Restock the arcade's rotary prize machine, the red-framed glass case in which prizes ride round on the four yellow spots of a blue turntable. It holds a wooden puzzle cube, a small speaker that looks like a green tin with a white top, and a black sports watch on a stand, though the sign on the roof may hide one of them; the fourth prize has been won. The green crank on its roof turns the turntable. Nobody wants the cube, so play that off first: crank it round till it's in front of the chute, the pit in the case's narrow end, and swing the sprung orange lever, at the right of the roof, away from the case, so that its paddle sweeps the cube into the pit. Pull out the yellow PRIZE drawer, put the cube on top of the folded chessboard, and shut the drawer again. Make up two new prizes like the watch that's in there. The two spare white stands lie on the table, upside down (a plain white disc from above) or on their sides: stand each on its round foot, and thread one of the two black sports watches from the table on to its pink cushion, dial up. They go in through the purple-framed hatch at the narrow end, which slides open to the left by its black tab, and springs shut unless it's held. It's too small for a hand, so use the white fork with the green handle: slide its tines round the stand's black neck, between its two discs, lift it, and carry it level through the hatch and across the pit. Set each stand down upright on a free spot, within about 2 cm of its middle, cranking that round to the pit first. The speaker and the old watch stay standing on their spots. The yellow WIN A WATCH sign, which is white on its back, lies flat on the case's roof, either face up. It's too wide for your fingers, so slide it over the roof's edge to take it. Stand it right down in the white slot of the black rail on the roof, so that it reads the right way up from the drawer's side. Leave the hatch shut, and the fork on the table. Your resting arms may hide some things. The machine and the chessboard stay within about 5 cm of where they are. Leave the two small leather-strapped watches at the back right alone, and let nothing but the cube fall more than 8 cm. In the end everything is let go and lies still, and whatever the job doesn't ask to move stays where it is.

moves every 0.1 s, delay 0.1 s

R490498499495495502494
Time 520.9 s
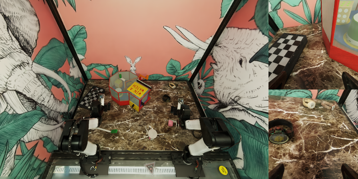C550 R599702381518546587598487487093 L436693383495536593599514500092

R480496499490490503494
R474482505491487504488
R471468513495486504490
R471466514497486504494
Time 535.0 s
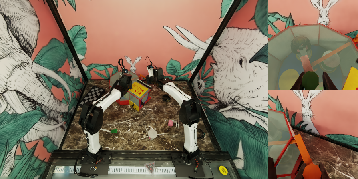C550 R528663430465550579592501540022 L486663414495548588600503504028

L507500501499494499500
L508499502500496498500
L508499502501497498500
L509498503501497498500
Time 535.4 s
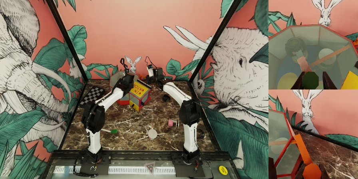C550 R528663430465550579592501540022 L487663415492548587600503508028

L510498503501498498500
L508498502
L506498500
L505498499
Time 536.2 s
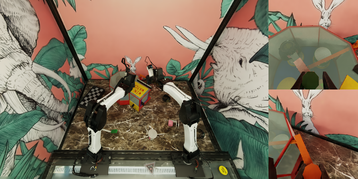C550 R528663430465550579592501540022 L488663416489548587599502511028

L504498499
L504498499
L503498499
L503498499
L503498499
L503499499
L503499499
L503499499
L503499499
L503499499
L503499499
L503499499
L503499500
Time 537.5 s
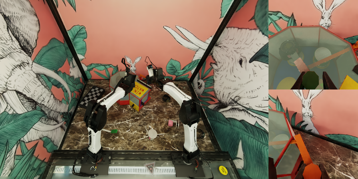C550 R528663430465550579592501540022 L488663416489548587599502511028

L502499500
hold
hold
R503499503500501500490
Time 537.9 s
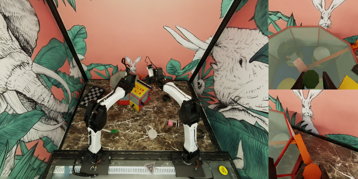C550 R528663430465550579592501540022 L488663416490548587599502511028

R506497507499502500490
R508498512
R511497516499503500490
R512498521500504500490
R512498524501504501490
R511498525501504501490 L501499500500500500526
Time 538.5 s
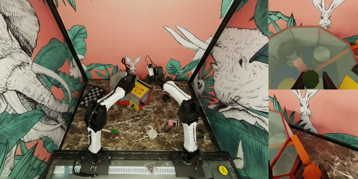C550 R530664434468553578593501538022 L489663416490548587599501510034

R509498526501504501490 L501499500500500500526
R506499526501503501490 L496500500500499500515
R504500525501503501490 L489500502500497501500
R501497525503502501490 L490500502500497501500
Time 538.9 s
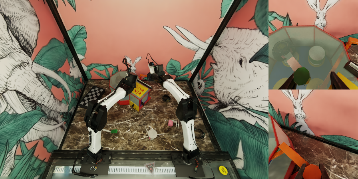C550 R532664439470553579593501536022 L492663415493548588600500508054

R499495525504502502490 L490500502500497501500
R498495519504501502490 L490500502500497501500
R497495514504501502490 L490500502500497501500
R497496509503501501490 L490495491499497501500
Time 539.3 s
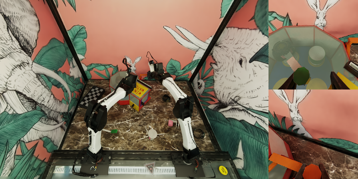C550 R533664443470553579594501534022 L492663415493548588600500508054

R497496508503501501490 L492490479499497502500
R498496507503501501490 L497481468500499501500
R498496506503500501490 L500475461502501499500
R498496506503500501490 L500484471
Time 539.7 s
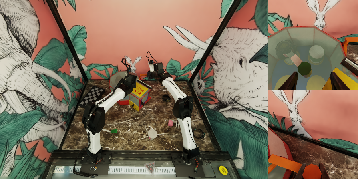C550 R533664444471553580594501534022 L493655408497545589600497504054

R497496506503500501490 L495495468501503501500
R498496506503500501490 L492507465500506502500
R498496506503500501490 L492512468499505503500
R498496506503500501490 L495506467502509501496
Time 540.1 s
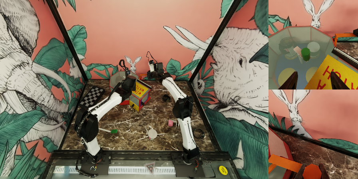C550 R533664444471553580594501534022 L492655398502546589600497500054

R497496506503500501490 L496504466505512500500
R498496506503500501490 L493510464504513501500
R497496506503500501490 L497515466506516501500
R498496506503500501490 L502519469508519500500
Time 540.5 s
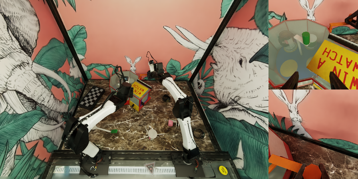C550 R533664444471553580594501534022 L490656386514542590599495487051

R498496506503500501490 L503520477506515501500
R498494500504500502490 L506524481506517501492
R498492494505500502490 L508524484508518500492
R497492493505500502490 L505524486507515500500
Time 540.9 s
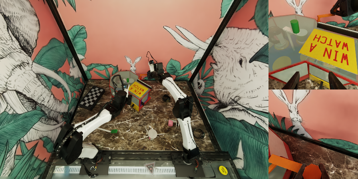C550 R533664444470551580594501534022 L492665377531537587595496468044

R497493487503499501490 L505528487508516500500
R496493483 L508526489510517499500
R496494482 L506525491509515499500
R494494481501498500490 L506530491507514501500
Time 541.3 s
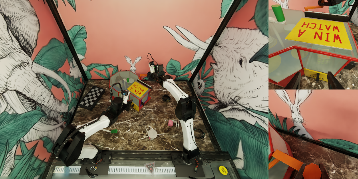C550 R532663440469550581594501535022 L494675372545533583588497453044

R493494481 L506534493506514501500
R492495481500498500490 L503539492504513502500
R493494485 L501533493503509503500
R493495487 L500525494502507502500
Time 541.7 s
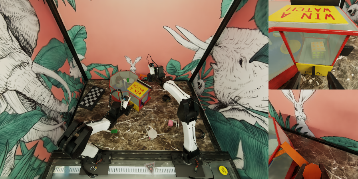C550 R531663436468550581593501536022 L495686369555532577582498442044

R492495487500498500490 L499519496502505502500
R492496486 L496523496499503503500
R492496487 L494527496497502504500
R493496488499498500490 L494526495497501504500
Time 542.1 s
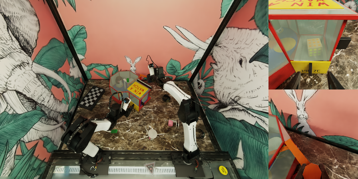C550 R530663434468550581593501537022 L497690368559530574578500438044

R493496490 L493524496497500503500
R493496490 L493523496497500503500
R493496489 L493522496497500503500
R493496488499497500490 L493522496497500504500
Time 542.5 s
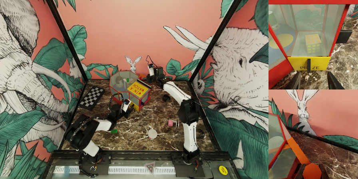C550 R530663433468550580593501537022 L497692367560531573577499437044

R493496489 L492523496497500504500
R494496491 L492520497497499504500
R495496492 L492518497497499503500
R495496492 L493515497497499503500
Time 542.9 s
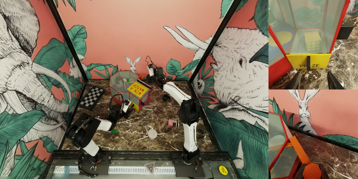C550 R529663432467550580593501537022 L496694367561532573577500436044

R495496492 L493515497497499503500
R495496492 L493516497497498503500
R495496493 L493516497497498503500
R495496493 L493514497497498503500
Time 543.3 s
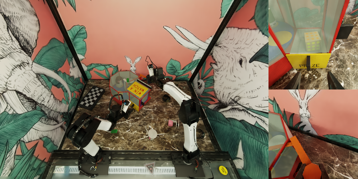C550 R529663432467550580593501538022 L496697366561534572577500436044

R495496493 L495508499498498502500
R496496493 L496503501
R495496493 L498502501
R495496493 L498502500
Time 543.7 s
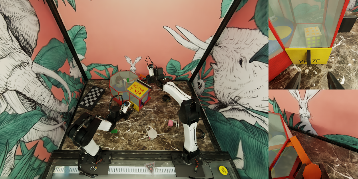C550 R529663432467550580593501538022 L495697366560534572577500436044

R495496493 L499502500
R496496493
R495496493
R495496493 L502505508500499500500
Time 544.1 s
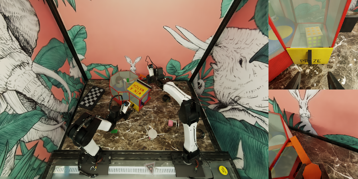C550 R529663432467550580593501538022 L495698366559535573578500437044

R496496493 L504508516500497500500
R495496493 L510510523
R495496493 L516502528503498499500
R495496493 L517493525505499497500
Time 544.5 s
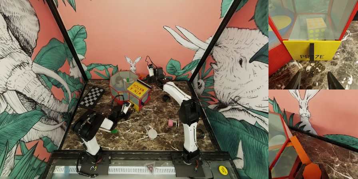C550 R529663432467550580593501538022 L495705370556540572579500439044

R496496493 L514490519505500497500
R495496493 L512490512504500497500
R495496493 L512491510503501497500
R496496493 L512491508503501497500
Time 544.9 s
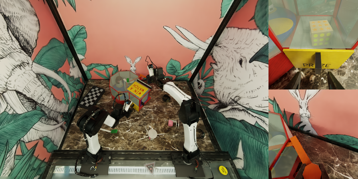C550 R529663432467550580593501538022 L497706374555539574580501440044

R495496493 L511490506503501497500
R495496493 L509490504503501497500
R496496493 L509490504503501497500
R496496493 L508490504503501497462
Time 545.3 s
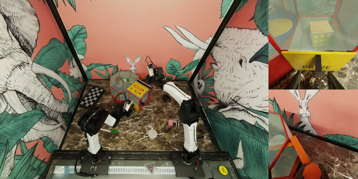C550 R529663432467550580593501538022 L497706375555539574580501440044

R496496493 L508490504503501497462
R496496493 L507491503502501497482
R496496494 L503492506502499498500
R496497494 L503492506502500498500
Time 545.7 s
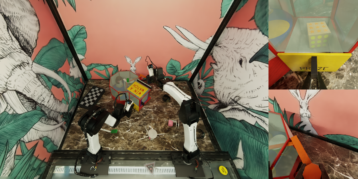C550 R529663431467550580592501538022 L499705374557538573579501439008

R498496496 L503492506502500498500
R499496497 L495500494496500503500
R500496498 L487507483490500507500
R501496499 L485510480489500508500
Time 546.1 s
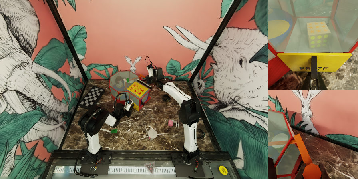C550 R528663431466550579592501539022 L498706374556541572579500439008

R501497499 L477511469485500511500
R500497499 L472513460483501513500
R500497499 L471513458483501512500
R500497499500500500534 L468513455482502513500
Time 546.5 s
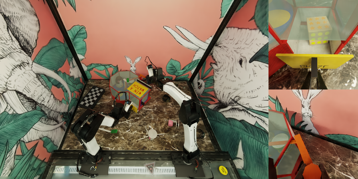C550 R527663430465550579592501540027 L492706367551554567580501439008

R500497499500500500534 L467512453482502513500
R503497500500501500523 L473512460485502511500
R510501504500504498500 L472512458484502511500
R513504506500505498500 L471510457484502512500
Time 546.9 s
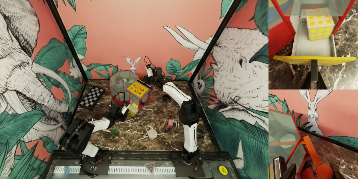C550 R524661429461549578590503543054 L486706359546564561579501439008

R512504505499505498500 L466509451482502513500
R510504504499504498500 L464507449481502514500
R508504503499503498500 L468502457485501512500
R507504502499503499500 L473497465488501510500
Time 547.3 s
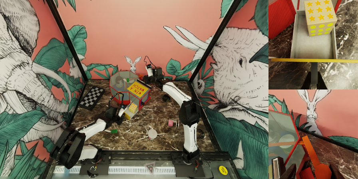C550 R525661429463549579591502542054 L477706349538576552579502439008

R507501494 L482497475492501507500
R508497485 L489497484495502504500
R509493478 L493497490497502502500
R509490476 L496497492
